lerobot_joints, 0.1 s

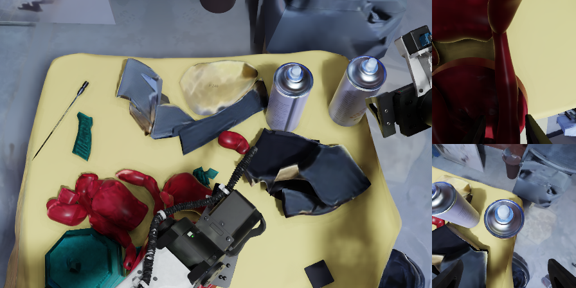R joints -13 110 100 -44 -25 -30, 499 -268 203, 61 30 -73, 44 -90 -1, 93. L joints -41 94 66 -54 -4 -26, 246 30 82, 15 -4 -99, -25 -97 0, 42. Camera 107 8 953, 36 1 -93, 3 -100 0
{"right_j1.pos": -12.8, "right_j2.pos": 110.2, "right_j3.pos": 100.4, "right_j4.pos": -44.3, "right_j5.pos": -25.2, "right_j6.pos": -29.9, "right_grip.pos": 98, "left_j1.pos": -41.3, "left_j2.pos": 94.2, "left_j3.pos": 65.7, "left_j4.pos": -53.5, "left_j5.pos": -4.2, "left_j6.pos": -26.5, "left_grip.pos": 45}

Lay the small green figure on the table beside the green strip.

{"right_j1.pos": -12.8, "right_j2.pos": 110.2, "right_j3.pos": 100.4, "right_j4.pos": -44.4, "right_j5.pos": -25.2, "right_j6.pos": -29.9, "right_grip.pos": 100, "left_j1.pos": -41.4, "left_j2.pos": 93.4, "left_j3.pos": 68.0, "left_j4.pos": -56.7, "left_j5.pos": -4.1, "left_j6.pos": -26.5, "left_grip.pos": 46}
